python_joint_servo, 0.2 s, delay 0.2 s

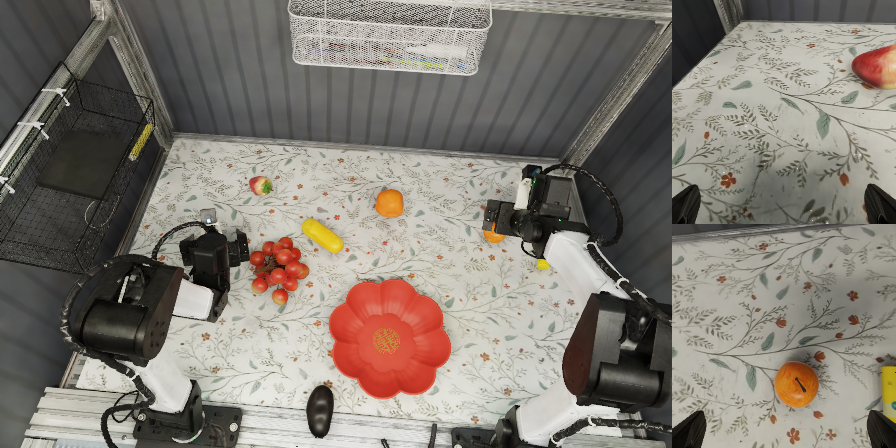R joints -5 98 68 -17 -2 1, 462 -335 134, 67 -2 -74, -7 -100 -3, 96. L joints -4 100 25 48 -22 -4, 396 336 58, 85 31 -42, 29 -95 -10, 96. Camera -80 20 905, 53 3 -84, 8 -100 1
right.servo_j([-0.092, 1.719, 1.181, -0.294, -0.027, 0.016])
right.gripper.move(0.096)
left.servo_j([-0.073, 1.741, 0.433, 0.844, -0.377, -0.075])
left.gripper.move(0.096)

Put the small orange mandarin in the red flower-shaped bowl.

right.servo_j([-0.090, 1.864, 1.296, -0.510, 0.003, -0.007])
